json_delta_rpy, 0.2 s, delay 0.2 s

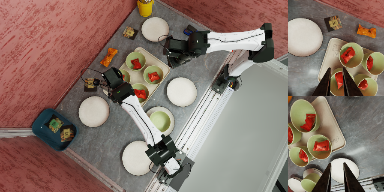R 311 -144 159, 24 2 -97, -49 -86 -14, 29. L 477 141 159, 42 -3 -91, 26 -95 15, 29. Camera 245 216 930, 11 -16 -98, -83 -56 0

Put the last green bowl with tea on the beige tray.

{"done": true}
